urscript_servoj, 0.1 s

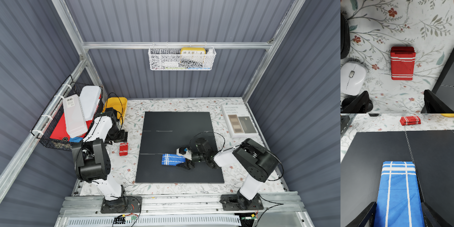R joints 38 101 30 31 -38 -29, 221 7 38, 8 86 -50, 100 -9 0, 61. L joints 10 99 75 -65 -4 3, 307 363 94, 0 4 -100, 12 -99 -4, 78. Camera -113 67 887, 63 -2 -78, -2 -100 1
servoj([0.6643, 1.7696, 0.5266, 0.5481, -0.6666, -0.4977]) # right
rq_move(80) # right
servoj([0.1670, 1.7288, 1.3129, -1.1415, -0.0653, 0.0609]) # left
rq_move(33) # left

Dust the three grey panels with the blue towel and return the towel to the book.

servoj([0.7798, 1.8405, 0.6298, 0.5600, -0.5529, -0.3966]) # right
rq_move(99) # right
rq_move(31) # left
